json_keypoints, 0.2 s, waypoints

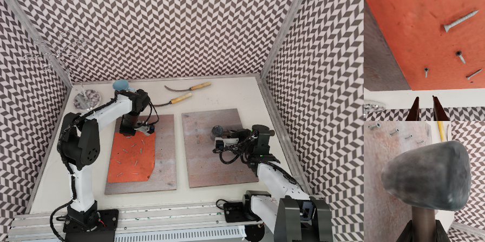R 302 -269 107, 78 32 -54, 58 -4 82, 24. L 357 200 68, 1 38 -93, -100 6 2, 17. Camera -97 -43 847, 54 -2 -84, -5 -100 -1
{"right": {"points": [208.6, -307.2, 171.8, 289.3, -267.8, 89.2, 315.0, -269.4, 125.5]}, "left": {"points": [355.5, 154.3, 179.4, 338.3, 200.7, 68.6, 374.8, 198.4, 68.0]}}

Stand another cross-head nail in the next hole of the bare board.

{"right": {"points": [208.8, -306.4, 172.1, 297.0, -267.7, 99.8, 308.5, -268.5, 116.2]}, "left": {"points": [355.1, 148.7, 165.9, 338.2, 195.2, 55.1, 373.9, 192.9, 54.4]}}
